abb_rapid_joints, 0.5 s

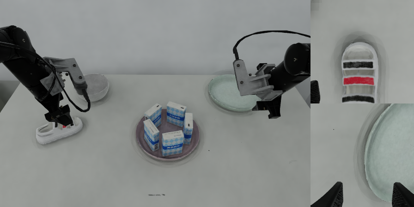R joints 3 111 -80 2 38 -91, 469 -258 93, 43 3 -90, 90 5 43, 46. L joints -1 111 -86 -9 58 67, 425 271 104, 18 -13 -98, -87 -49 -10, 88. Camera 15 26 527, 71 0 -70, 0 -100 0
T_ROB_R: MoveAbsJ [2.5,111.4,-80.1,2.0,37.7,-91.4], vmax, fine, tool0;
T_ROB_R: g_MoveTo 46.2;
T_ROB_L: MoveAbsJ [-0.5,111.1,-85.5,-9.2,57.9,66.9], vmax, fine, tool0;
T_ROB_L: g_MoveTo 88.0;

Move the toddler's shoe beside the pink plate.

T_ROB_R: g_MoveTo 45.7;
T_ROB_L: MoveAbsJ [1.4,112.7,-87.2,-6.9,59.1,67.1], vmax, fine, tool0;
T_ROB_L: g_MoveTo 92.7;
